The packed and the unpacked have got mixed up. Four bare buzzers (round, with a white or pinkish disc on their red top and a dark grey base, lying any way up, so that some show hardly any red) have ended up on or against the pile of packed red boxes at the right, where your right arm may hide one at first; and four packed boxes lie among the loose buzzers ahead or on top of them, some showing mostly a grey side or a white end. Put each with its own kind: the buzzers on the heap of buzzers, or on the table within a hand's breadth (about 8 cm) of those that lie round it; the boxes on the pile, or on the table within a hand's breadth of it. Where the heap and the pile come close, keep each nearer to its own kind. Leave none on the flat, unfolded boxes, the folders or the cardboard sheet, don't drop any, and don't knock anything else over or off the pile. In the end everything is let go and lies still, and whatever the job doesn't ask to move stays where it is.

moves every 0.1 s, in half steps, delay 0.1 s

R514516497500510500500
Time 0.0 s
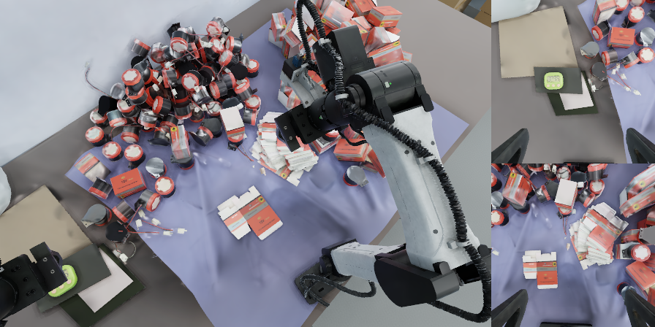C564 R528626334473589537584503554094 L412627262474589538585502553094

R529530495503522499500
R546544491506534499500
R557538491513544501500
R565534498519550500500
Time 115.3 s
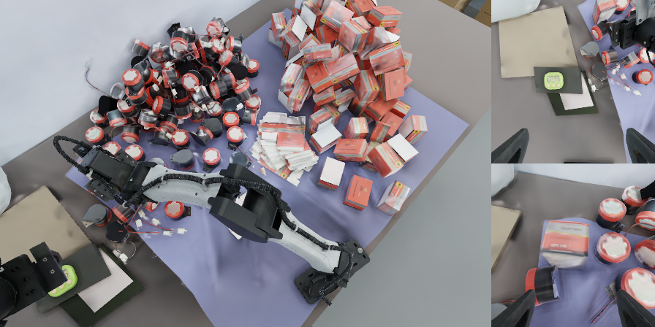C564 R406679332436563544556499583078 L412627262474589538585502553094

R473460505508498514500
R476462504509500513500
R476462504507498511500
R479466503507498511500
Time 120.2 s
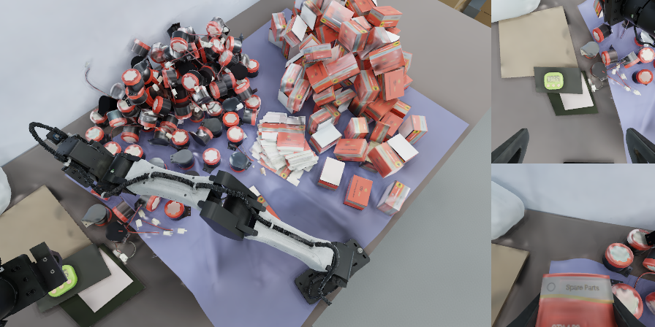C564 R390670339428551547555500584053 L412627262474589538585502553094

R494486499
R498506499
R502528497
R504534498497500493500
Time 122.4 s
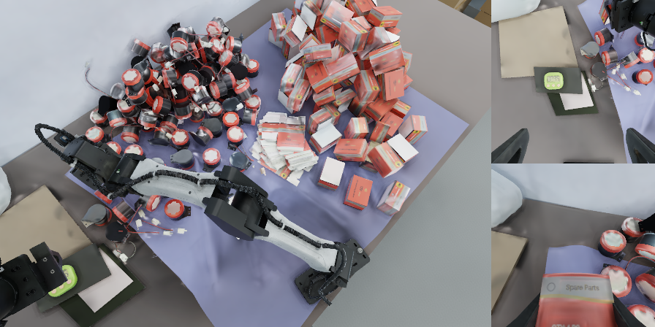C564 R398669336431556546555499584053 L412627262474589538585502553094

R570382520507514516500
R588418517503514507500
R590422518505516508500
R592422520506516509500
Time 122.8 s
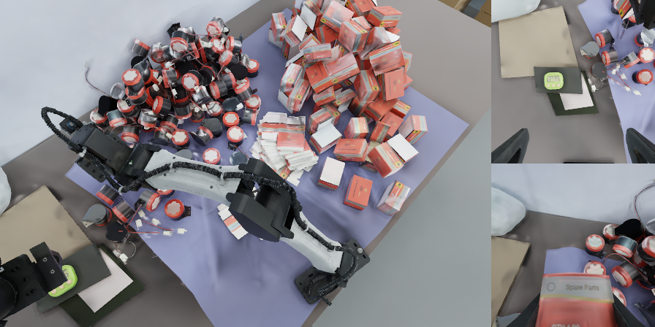C564 R409657336431554548557500582053 L412627262474589538585502553094

R593424518507516511500
R594426519507516511500
R593434521509516513500
R595442522509516513500
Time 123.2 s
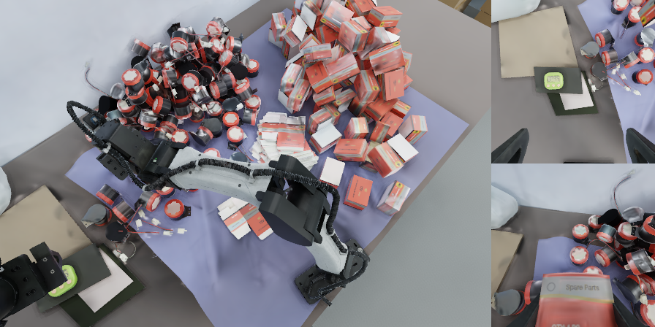C564 R423653336434556550560501580053 L412627262474589538585502553094

R594450519507516511500
R594452519508516510500
R593452518508514510500
R594452516508514510500
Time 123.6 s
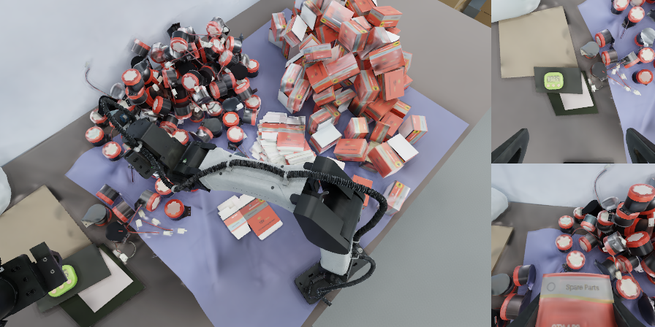C564 R438652337436556553564501577053 L412627262474589538585502553094

R595454514508514510500
R593458513508512510500
R590462511508512510500
R591466510507510507500
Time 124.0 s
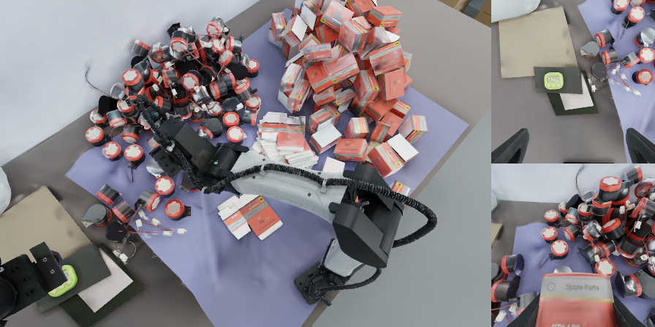C564 R453651338439555557569501573053 L412627262474589538585502553094

R590468507507508507500
R588468506506506506500
R588470503506506506500
R587474500505504503500
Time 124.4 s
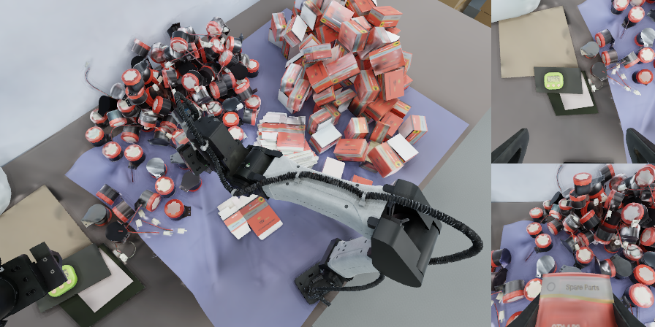C564 R469649339442554562574502568053 L412627262474589538585502553094

R589484497504502500500
R592490496504502498500
R593496495501502494500
R592502492500500493500
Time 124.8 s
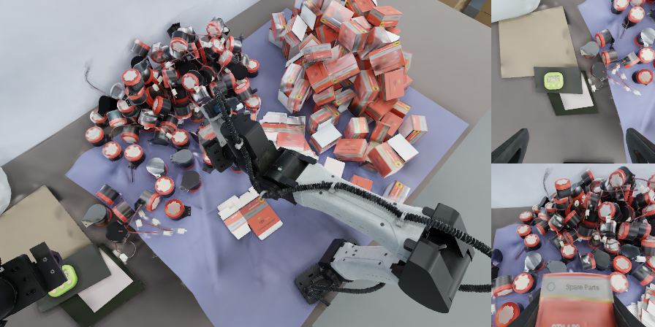C564 R483646340444550565577503564053 L412627262474589538585502553094

R593504490500500493500
R594508486498500492500
R592510485496498491500
R589510485496498491500
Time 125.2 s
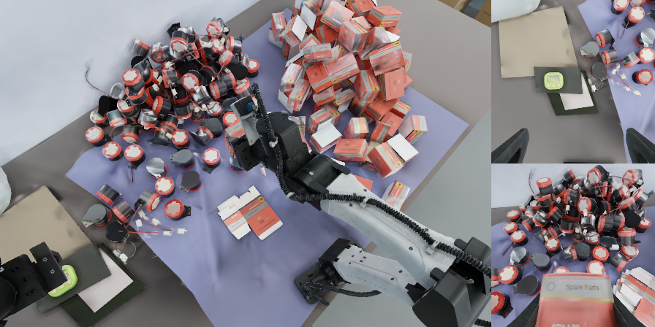C564 R498645341447550569580503560053 L412627262474589538585502553094

R589512482496498491500
R585514480496496491500
R585514478495494492500
R584514479495494492500
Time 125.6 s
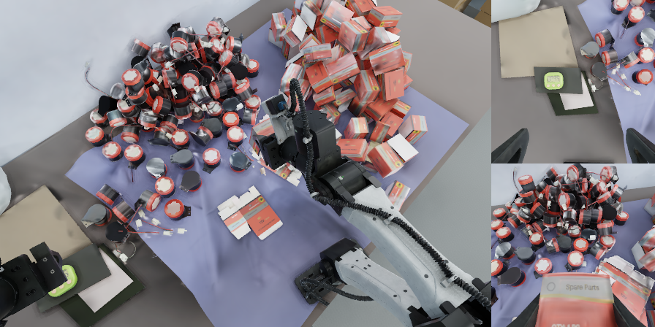C564 R514645342451550571583502555053 L412627262474589538585502553094

R580516477494492491500
R575516474493492493500
R574516473494490494500
R571514474494490494500
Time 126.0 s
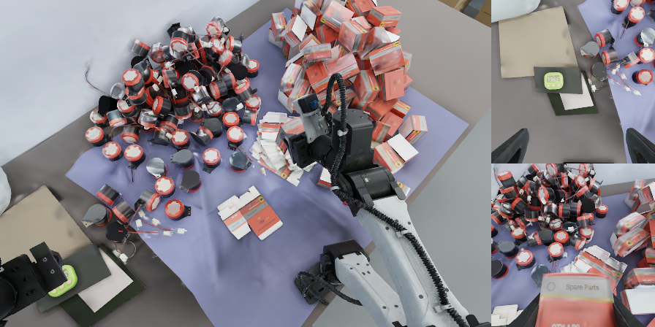C564 R530645343456552574587502550053 L412627262474589538585502553094

R569512472495488497500
R565510472495486497500
R563504475497486498500
R558498479498486499500
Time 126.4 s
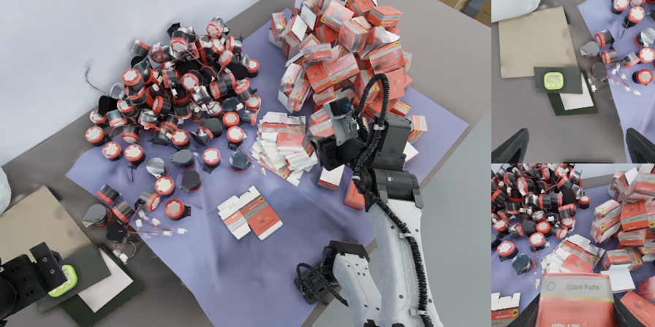C564 R546647342461554575589501545053 L412627262474589538585502553094

R558490482500486500500
R560488483500486500500
R560486483502486501500
R557488484502486501500
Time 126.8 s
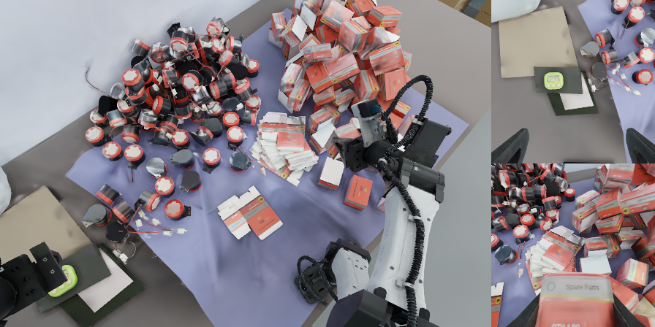C564 R561648341464556575591501542053 L412627262474589538585502553094

R556488483502486501500
R554488485501488503500
R556488486502488504500
R556488486501490506500
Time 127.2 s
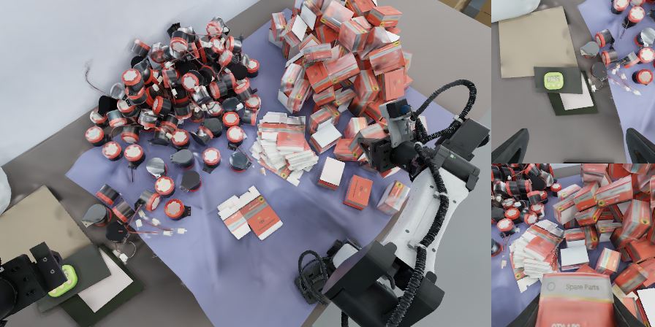C564 R576648341467557575591499540053 L412627262474589538585502553094

R558488487501490506500
R557488488503492507500
R556486490503492507500
R556488490502494508500
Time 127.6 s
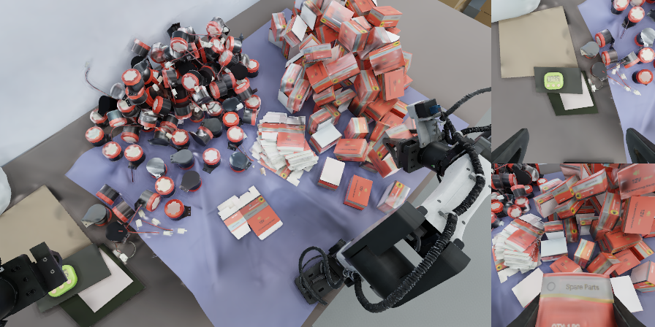C564 R591649341470558576592497539053 L412627262474589538585502553094

R557488491503496511500
R551488490503496511500
R551488490501498513500
R553488491501498513500
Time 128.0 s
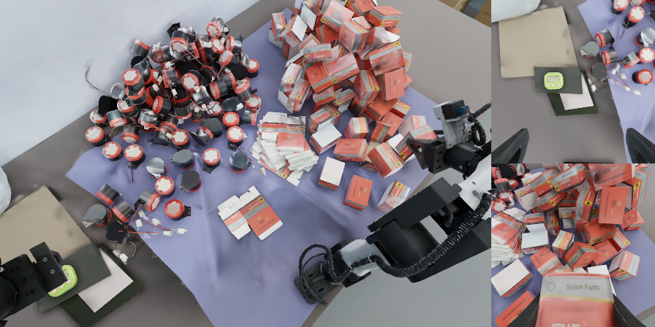C564 R605649340473559576593495537053 L412627262474589538585502553094

R533488492502496515500
R535496493502498515500
R538500493501498517500
R529496495504498517500
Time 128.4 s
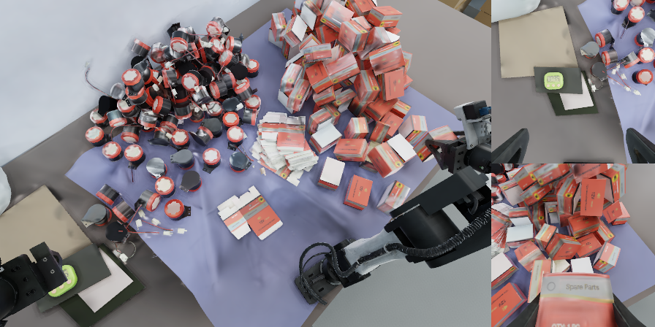C564 R617650340475560576593494535053 L412627262474589538585502553094

R523520493504498517500
R513540494503498518500
R505534496504498517500
R498552499505498515500
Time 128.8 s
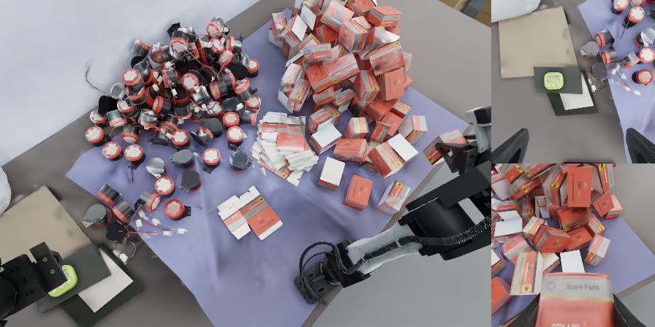C564 R624654340475560576594496534053 L412627262474589538585502553094

R489564498504496512500
R486556500504496512500
R488564500505496510500
R490570501506496509500
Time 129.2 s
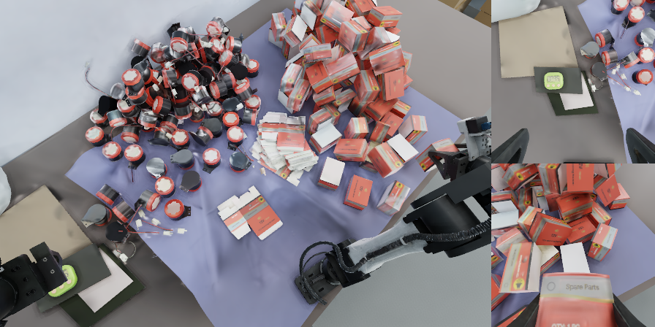C564 R624663339474560576594498534053 L412627262474589538585502553094

R487560501506496509500
R489558503506498509500
R491550504507498507500
R489540503506498509500
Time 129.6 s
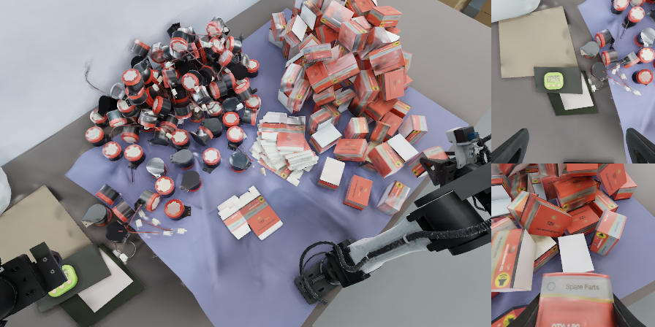C564 R624673339474560576594498534053 L412627262474589538585502553094

R489538503505498510500
R487534501506498513500
R484534499506498513500
R482530498505498515500
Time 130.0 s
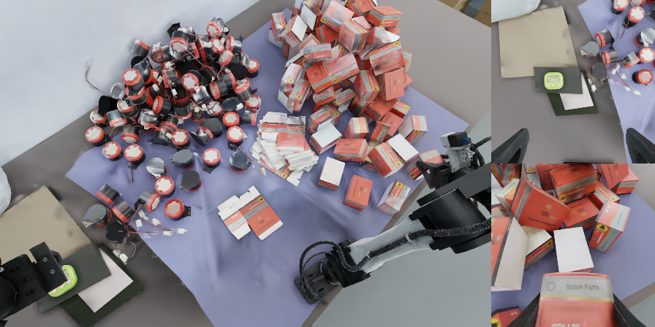C564 R625678339475560576594496534053 L412627262474589538585502553094

R482526498505498515500
R482522498505498515500
R480522497505498515500
R479524496504498517500
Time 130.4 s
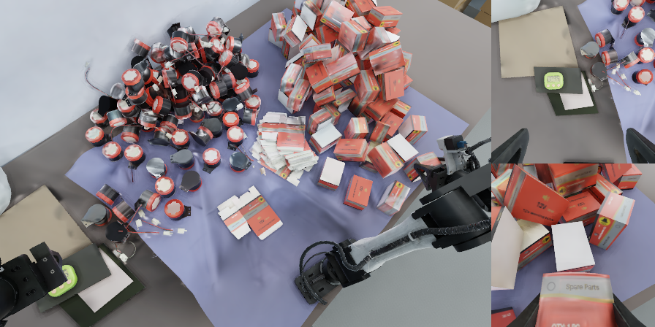C564 R625682339476560576594495534053 L412627262474589538585502553094

R480520497504498517500
R480514497505498515500
R478508498505498515500
R478506498505498515500
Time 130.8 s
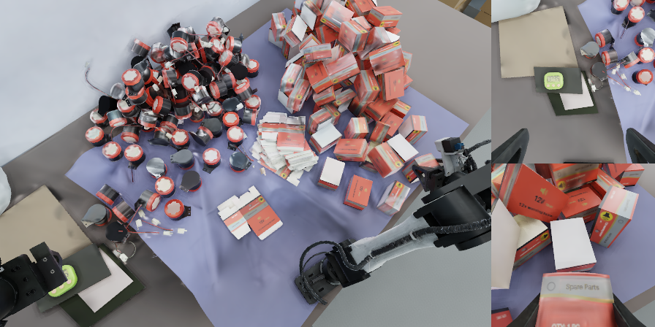C564 R625684340476560576594495534053 L412627262474589538585502553094

R478504498504498517500
R478502498504498517500
R480504497503498514500
R483504497501498513500
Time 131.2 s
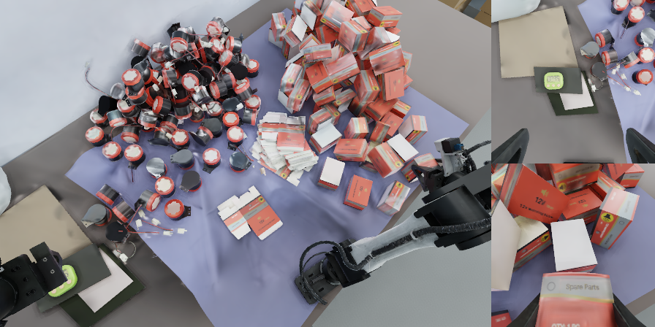C564 R625684340475558577594496534053 L412627262474589538585502553094

R484502495499498509500
R487500494497498508500
R492500495
R497500498
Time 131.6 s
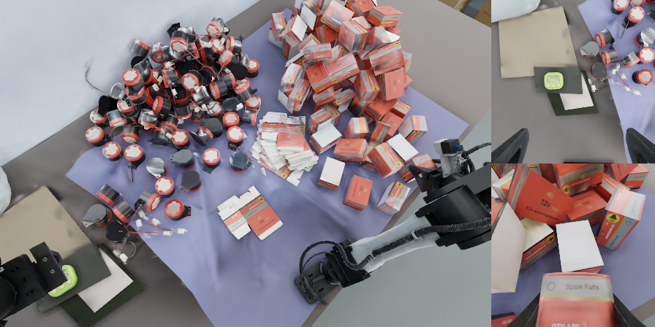C564 R623684340471557577594500535053 L412627262474589538585502553094

hold
hold
R504498500
R504498500
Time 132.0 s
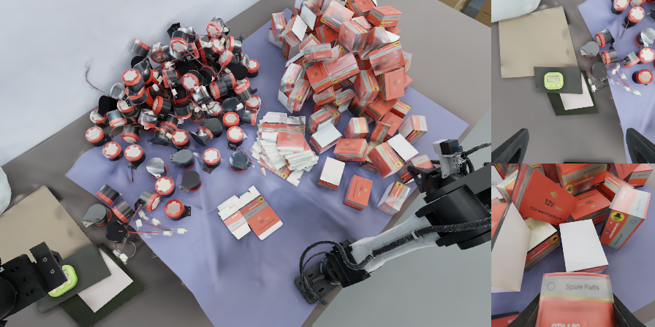C564 R622685339470557577594501535053 L412627262474589538585502553094

R504498500
R504498500
R504498500
R504498500
R504498500
R504498500
hold
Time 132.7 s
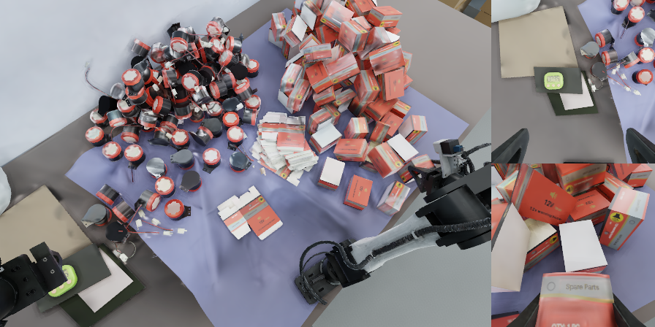C564 R622684339470557577594501535053 L412627262474589538585502553094

hold
hold
R500500500501500498514
R500502500501500498512
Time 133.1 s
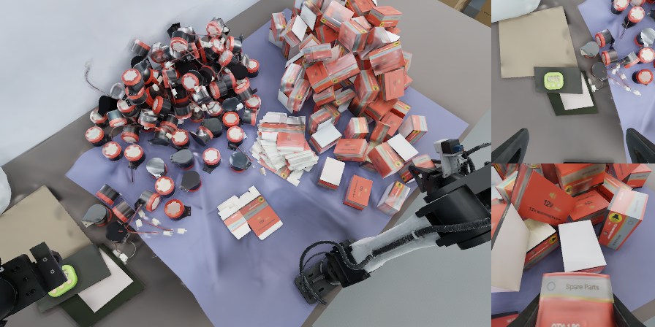C564 R622684339471557577594501535055 L412627262474589538585502553094

R500502500500500500508
hold
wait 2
R504482490
R506466483
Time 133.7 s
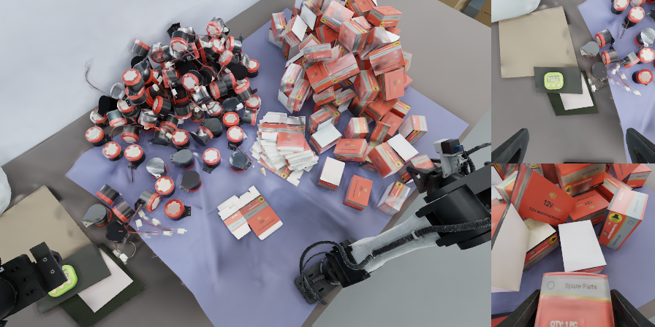C564 R623684339471557577594501535065 L412627262474589538585502553094

R510444473
R508428468
R496418465
R485410464
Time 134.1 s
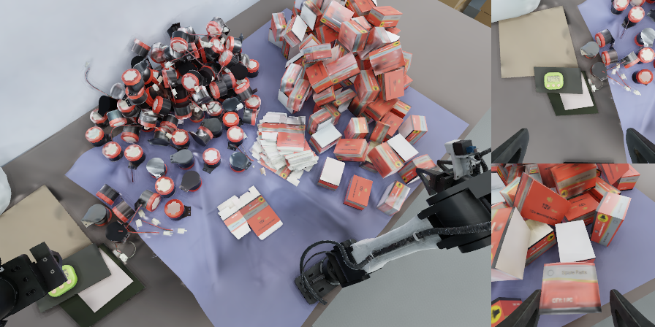C564 R627678335472557577594501534065 L412627262474589538585502553094

R466406467500496500514
R458400469501496498514
R453400470501498498517
R453404470500498500510
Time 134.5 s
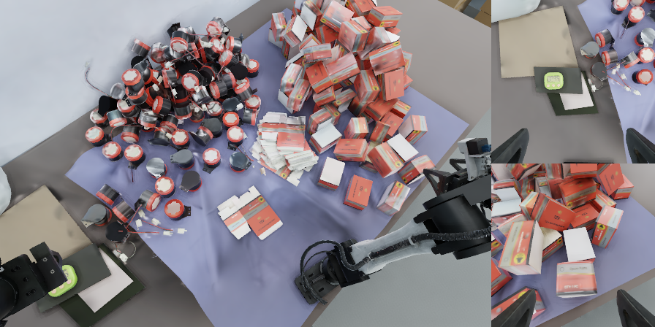C564 R625668331471557577594501534081 L412627262474589538585502553094

R456414472500498500511
R458424476500498500507
R466446483
R471462489
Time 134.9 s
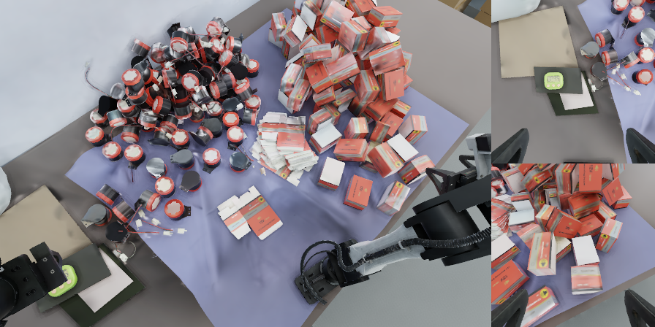C564 R621658327471556577594500534093 L412627262474589538585502553094

R478472493
R484476495
R486476496
R486476496
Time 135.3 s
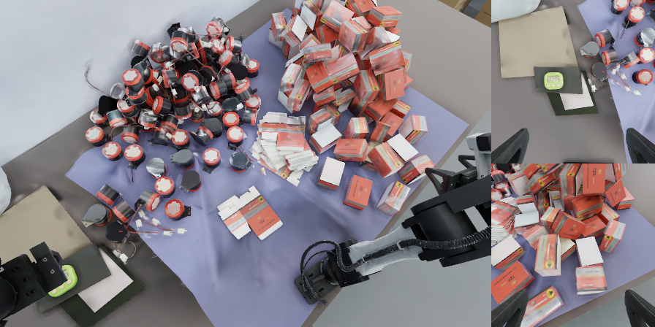C564 R619657327470556577594502535093 L412627262474589538585502553094

R489478495
R492484497
R498494499
hold
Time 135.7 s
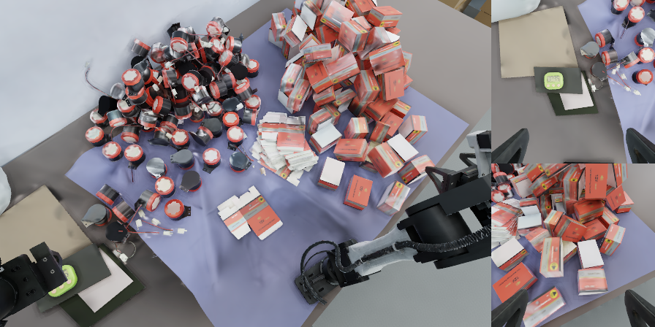C564 R618653326471556577594500535093 L412627262474589538585502553094

hold
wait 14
L500512519498496499492
L503524537498490496492
L502540558496484495485
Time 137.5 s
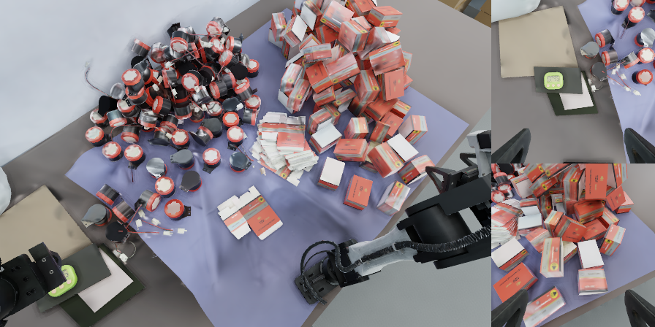C564 R618653326471556577594500535094 L412627263474589538585501553088

L495554572494478494489
L487560577493472496484
L485558578495470497489
L485556578497468498484
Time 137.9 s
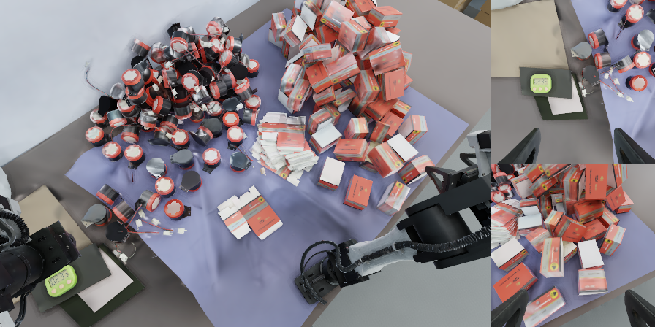C564 R618653326471556577594500535094 L415634273477591533582499557068

L487554577498468499490
L489554578496468500485
L489554578496468500489
L488550580497468501484
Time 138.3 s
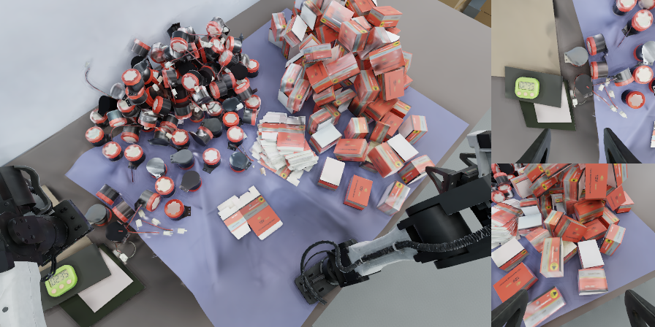C564 R618653326471556577594500535094 L415644285477594527575499566048

L487542581501470503489
L487536581501470503484
L489538582501470503489
L487544581499470502484
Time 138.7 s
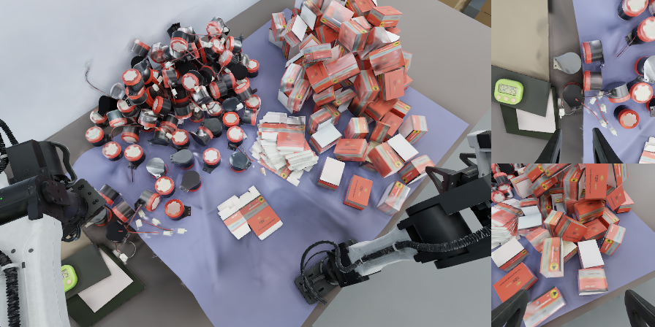C564 R618653326471556577594500535094 L415652297477595521567499575027

L488550575497470501489
L481558568497474501488
L479560560497478501493
L480544539498484503500
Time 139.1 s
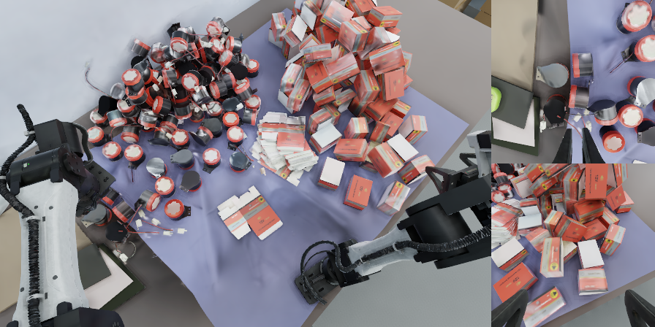C564 R618653326471556577594500535094 L414660308478596517558499582008

L479540534500488504500
L476536530501492506500
L474536531500494507500
L474538526500496507500
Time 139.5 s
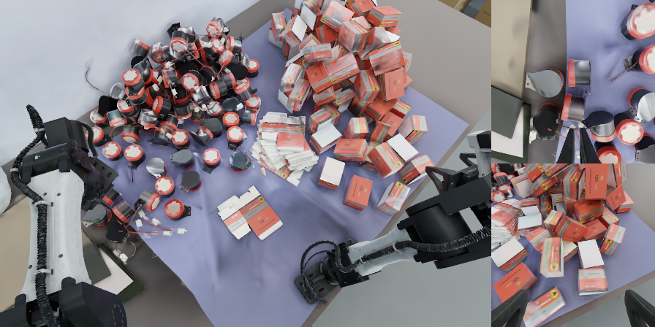C564 R618653326471556577594500535094 L413667313478596515554499584006

L473534521500496507494
L475528517500496507494
L476530511497498505500
L479536508495498504500
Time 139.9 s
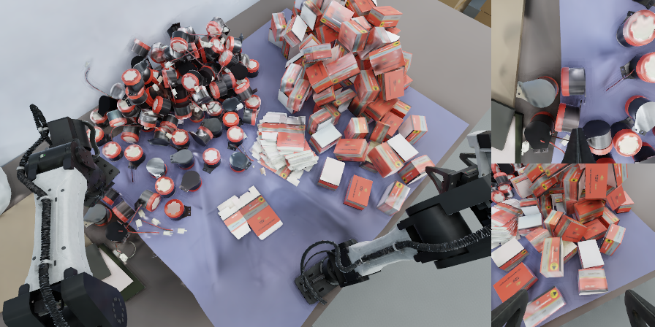C564 R618653326471556577594500535094 L411669316477596518554497584000

L478536505495498504500
L475534506495496504500
L477532502495496504500
L478532498493498503500
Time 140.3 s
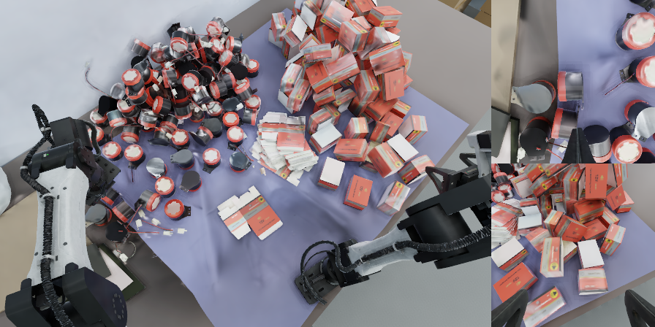C564 R618653326471557577594500535094 L411672317477596518554497584000

L480526497493498503500
L482524496493498503500
L483524494493498503500
L484524495493498503500
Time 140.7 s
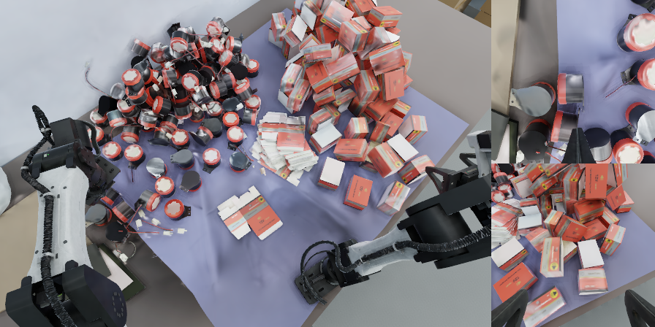C564 R618653326471557577594500535094 L410672318477596518553497584000

L484520495493498503500
L489512495495498504500
L495504497
hold
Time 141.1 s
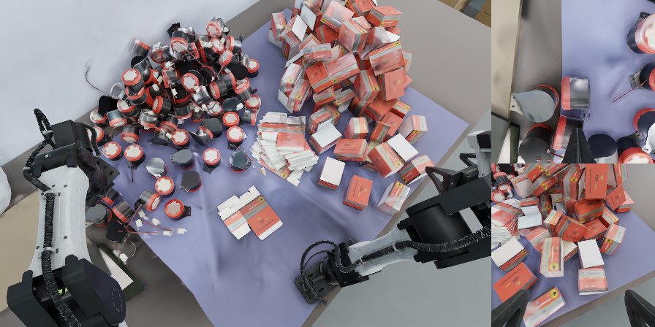C564 R618653326471557577594500535094 L408676317476596515553500585000

hold
hold
hold
hold
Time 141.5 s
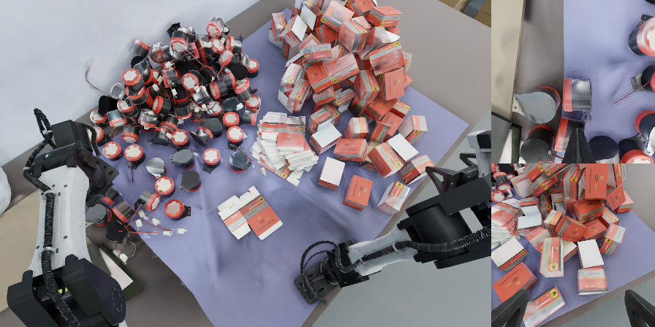C564 R618653326471557577594500535094 L408676317475596515552501585000

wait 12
L493510503
L485522505
L483530508501502498500
L479536508
L482534506
L488538504
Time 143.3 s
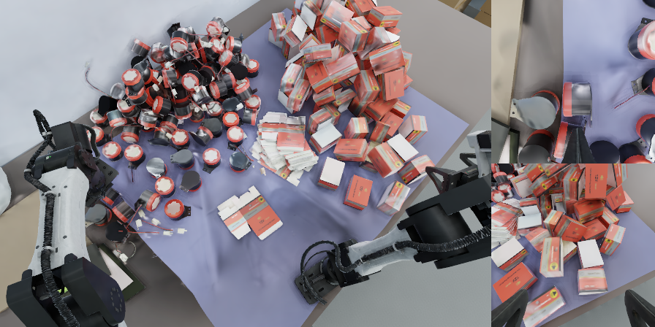C564 R618653326471557577594500535094 L406677318474595516552500585000

L493540503
L495542504
L496544502
L496546502
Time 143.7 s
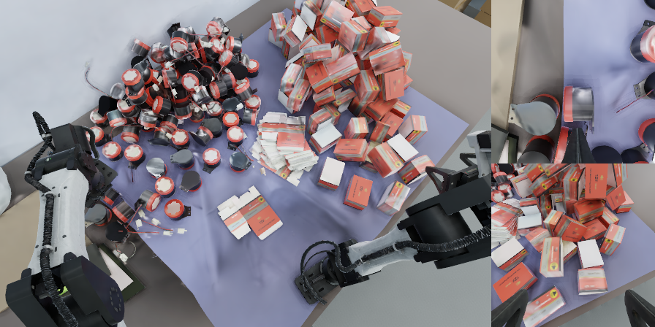C564 R618653326471557577594500535094 L405678318474595517553500585000

L497546501
L497544501
L496544502
L496538502
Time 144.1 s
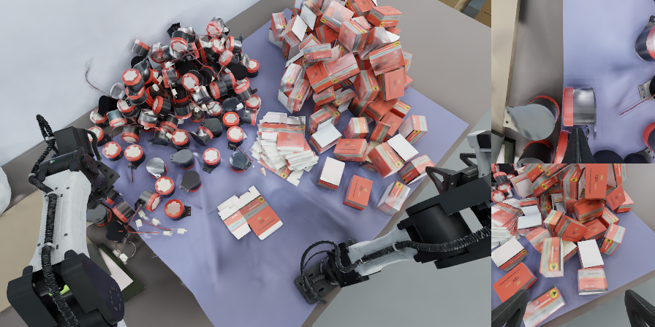C564 R618653326471557577594500535094 L405681318474595517553500585000

L496534502
L497530501
L497528501
L497530498
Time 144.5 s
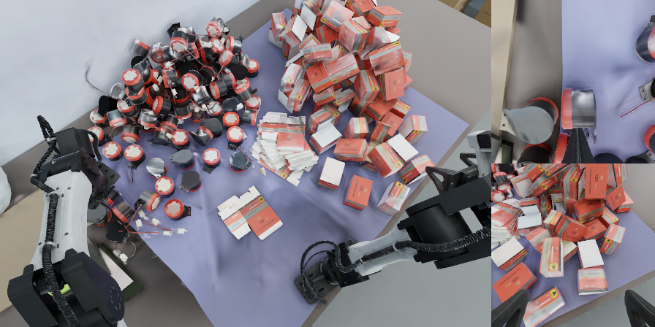C564 R618653326471557577594500535094 L405682318474595517553499585000

L497530498
L498526499
L500516500
L502504501
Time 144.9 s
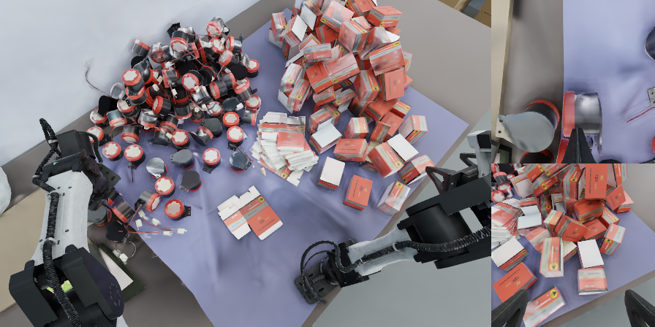C564 R618653326471557577594500535094 L405686318475596515553501585000

L503498502
L502496501
L502496501
hold
